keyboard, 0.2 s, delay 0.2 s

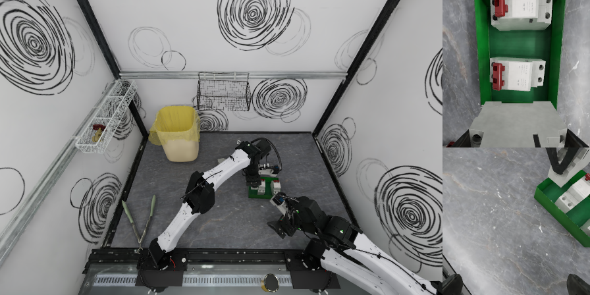R 229 747 267, -47 76 46, 70 0 71, 90. L 163 777 456, 24 97 5, -5 6 -100, 72. Camera 888, 0 76 65, 100 0 0

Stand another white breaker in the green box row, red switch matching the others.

L> d1 f4 w1 x41
